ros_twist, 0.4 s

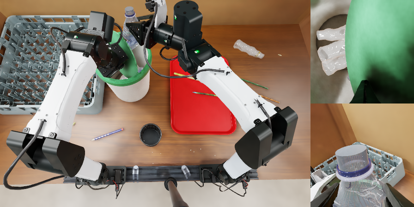R 459 88 363, 52 84 -16, 76 -54 -35, 46. L 394 156 230, 35 -15 -92, 54 -77 33, 0. Camera 63 30 785, 31 0 -95, -2 -100 0

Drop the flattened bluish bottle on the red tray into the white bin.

right_twist: {linear: {x: -0.021, y: -0.012, z: 0.009}, angular: {x: 0.02, y: -0.09, z: 0.00}}
right_gripper: {position: 0.008}
left_twist: {linear: {x: 0.000, y: 0.000, z: 0.000}, angular: {x: 0.00, y: 0.00, z: 0.00}}
left_gripper: {position: 0.000}
